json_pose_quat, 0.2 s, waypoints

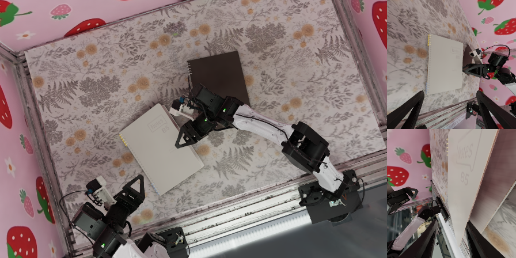R 292 116 90, -32 79 -52, 18 -49 -86, 50. L 206 299 174, 61 -51 -61, 21 -64 74, 96. Camera 178 118 1422, 11 -4 -99, -31 -95 0
{"right": {"position": [0.292, 0.116, 0.090], "rotation": [0.481, -0.857, -0.159, 0.096], "gripper": 0.050}, "left": {"position": [0.206, 0.299, 0.174], "rotation": [0.360, 0.868, 0.229, 0.255], "gripper": 0.096}}

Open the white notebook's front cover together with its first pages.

{"right": {"position": [0.307, 0.118, 0.083], "rotation": [0.478, -0.859, -0.154, 0.098]}}
